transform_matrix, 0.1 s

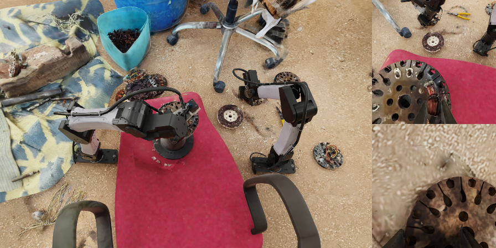R 403 -326 22, 55 -9 -83, -3 -100 9, 60. L 38 -7 351, 48 -53 -70, -78 -62 -6, 14. Camera -294 -22 1043, 43 2 -90, 5 -100 0
right matrix: 0.838 -0.034 0.545 0.403 0.018 -0.996 -0.090 -0.326 0.546 0.086 -0.833 0.022; gripper: 0.060
left matrix: 0.401 -0.780 0.480 0.038 -0.573 -0.622 -0.533 -0.007 0.715 -0.061 -0.697 0.351; gripper: 0.014

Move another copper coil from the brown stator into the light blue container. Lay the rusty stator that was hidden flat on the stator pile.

right matrix: 0.798 -0.045 0.601 0.414 0.005 -0.997 -0.080 -0.324 0.602 0.067 -0.795 0.049; gripper: 0.020
left matrix: 0.397 -0.774 0.493 0.039 -0.543 -0.631 -0.554 -0.014 0.740 -0.048 -0.671 0.360; gripper: 0.000
